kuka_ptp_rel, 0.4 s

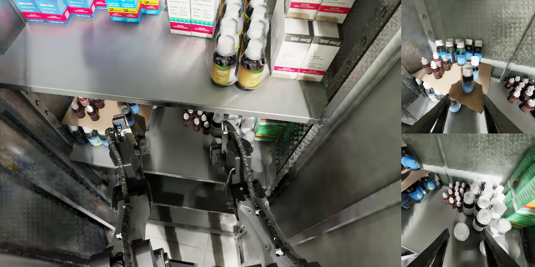R joints 17 75 37 12 0 0, 381 -12 150, 85 25 -46, 29 -96 1, 58. L joints 23 73 27 34 0 0, 362 280 180, 90 38 -21, 39 -92 0, 55. Camera -3 9 843, 50 7 -87, 14 -99 0

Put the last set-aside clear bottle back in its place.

R: PTP_REL {A1 0.65, A2 2.62, A3 -0.78, A4 1.30, A5 0.66, A6 0.25}
R: GRIP(56.8)
L: GRIP(55.6)
